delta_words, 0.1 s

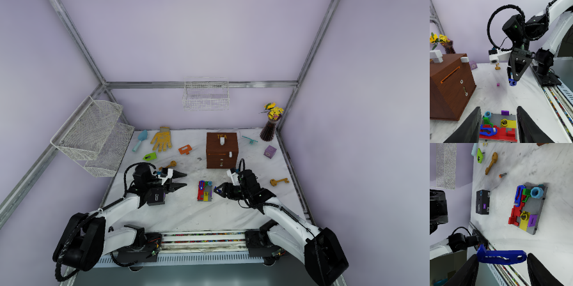R 27 766 304, -81 54 24, 58 80 15, 58. L -144 692 330, 99 7 11, 10 7 -99, 42. Camera 904, 0 78 63, 100 0 0

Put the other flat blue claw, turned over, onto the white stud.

R left 45 up 73 away 11 tipaway 1 ccw 5 tipleft 22 close 6 L right 33 up 33 near 3 tipaway 11 cw 8 tipright 4 open 1
